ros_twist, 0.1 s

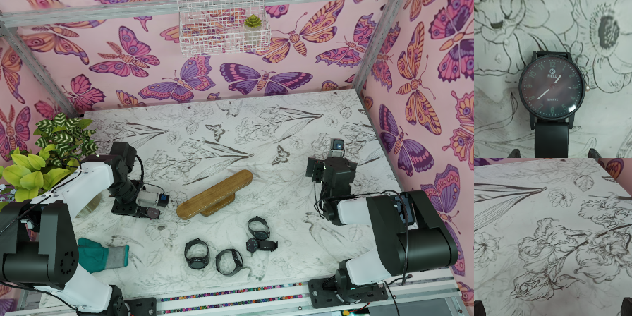R 367 -341 87, 86 -29 -42, -29 -95 6, 92. L 282 265 55, -1 0 -100, -99 16 1, 43. Camera -87 -17 865, 54 -4 -84, -10 -99 -2

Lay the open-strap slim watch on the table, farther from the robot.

right_twist: {linear: {x: 0.000, y: 0.000, z: 0.000}, angular: {x: 0.00, y: 0.00, z: 0.00}}
right_gripper: {position: 0.092}
left_twist: {linear: {x: -0.049, y: -0.113, z: 0.163}, angular: {x: -0.10, y: 0.00, z: 0.02}}
left_gripper: {position: 0.044}
